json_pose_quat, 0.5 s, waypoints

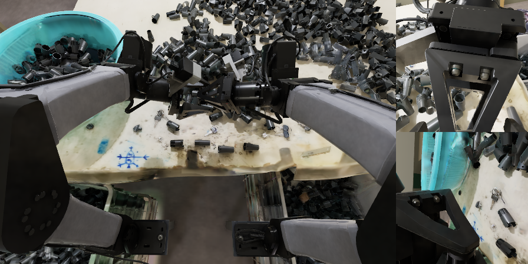R 335 -7 170, 23 90 -37, 14 -41 -90, 22. L 329 -9 174, 3 -96 -28, -99 1 -13, 70. Camera 52 2 563, 42 1 -91, 1 -100 -1
{"right": {"position": [0.335, -0.007, 0.170], "rotation": [0.545, -0.828, 0.003, -0.135], "gripper": 0.022}, "left": {"position": [0.329, -0.009, 0.174], "rotation": [0.385, 0.535, -0.596, 0.458], "gripper": 0.070}}

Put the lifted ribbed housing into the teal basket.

{"right": {"gripper": 0.000}, "left": {"position": [0.334, -0.007, 0.168], "rotation": [0.367, 0.542, -0.602, 0.457], "gripper": 0.029}}
